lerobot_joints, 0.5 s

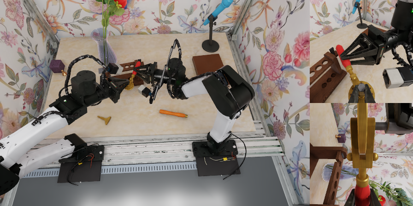R joints 33 100 40 58 -38 -90, 313 36 201, 30 95 -2, 1 2 100, 18. L joints -40 50 36 -7 10 3, 231 77 235, 61 -71 -36, -76 -65 1, 11. Camera -191 -34 829, 47 -1 -88, -4 -100 -1
{"right_j1.pos": 33.3, "right_j2.pos": 99.7, "right_j3.pos": 40.4, "right_j4.pos": 57.8, "right_j5.pos": -38.5, "right_j6.pos": -90.2, "right_grip.pos": 20, "left_j1.pos": -39.7, "left_j2.pos": 50.3, "left_j3.pos": 35.8, "left_j4.pos": -7.4, "left_j5.pos": 9.6, "left_j6.pos": 2.6, "left_grip.pos": 11}

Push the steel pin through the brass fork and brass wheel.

{"right_j1.pos": 33.3, "right_j2.pos": 99.7, "right_j3.pos": 40.4, "right_j4.pos": 57.8, "right_j5.pos": -38.5, "right_j6.pos": -90.2, "right_grip.pos": 0, "left_j1.pos": -39.9, "left_j2.pos": 50.3, "left_j3.pos": 36.6, "left_j4.pos": -8.2, "left_j5.pos": 9.3, "left_j6.pos": 3.1, "left_grip.pos": 23}
